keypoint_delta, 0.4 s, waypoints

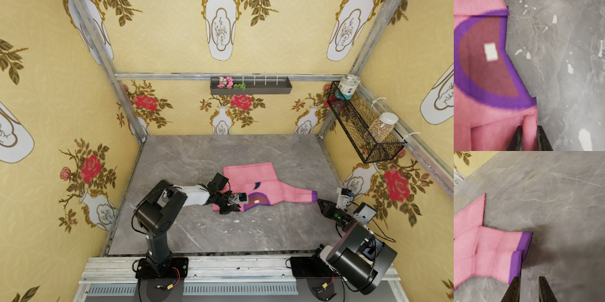R 438 816 375, -25 51 83, 86 51 -5, 18. L 51 857 362, 70 71 -6, -7 -1 -100, 12. Camera 877, 0 77 64, 100 0 0

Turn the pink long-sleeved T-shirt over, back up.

R500500500480489501519512499 L465489505497502501498502478
